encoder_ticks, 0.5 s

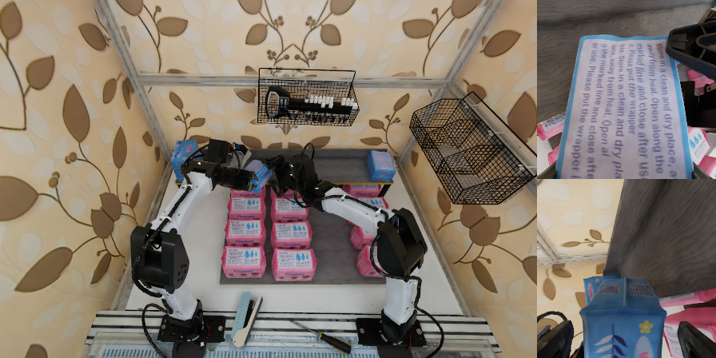R joints 38 114 90 2 -7 86, 461 78 226, 65 67 -36, -24 -27 -93, 92. L joints -11 97 89 -45 26 0, 418 145 223, 44 -53 -72, -44 -83 34, 71. Camera -123 69 882, 64 1 -77, 1 -100 0
2476,3341,3076,2072,1963,3024,92,1924,3155,3065,1538,2347,2053,71

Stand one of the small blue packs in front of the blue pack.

2481,3383,3123,2065,1961,3022,93,1924,3155,3065,1538,2347,2053,30
